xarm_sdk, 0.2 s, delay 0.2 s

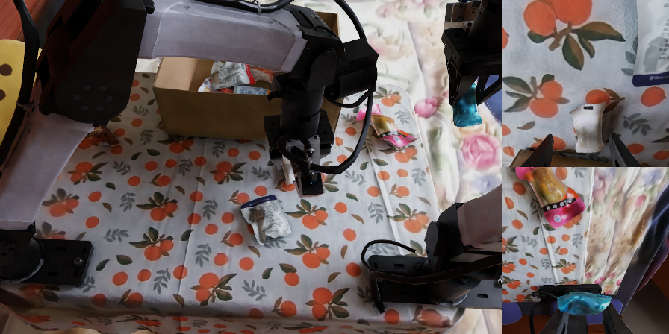R 208 -329 180, -8 -9 -99, 8 -99 8, 30. L 195 -102 28, 1 -3 -100, -18 98 -3, 51. Camera -198 -43 557, 58 3 -81, 5 -100 0
right.set_servo_cartesian([208.0, -329.2, 180.3, 175.4, 4.9, 4.2])
right.set_gripper_position(281)
left.set_servo_cartesian([194.5, -101.9, 28.2, -178.3, 0.3, -169.8])
left.set_gripper_position(469)

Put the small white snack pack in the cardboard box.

right.set_servo_cartesian([207.8, -329.2, 180.4, 175.5, 4.8, 4.1])
right.set_gripper_position(241)
left.set_servo_cartesian([191.1, -91.3, 5.3, -181.4, -0.2, -169.4])
left.set_gripper_position(392)
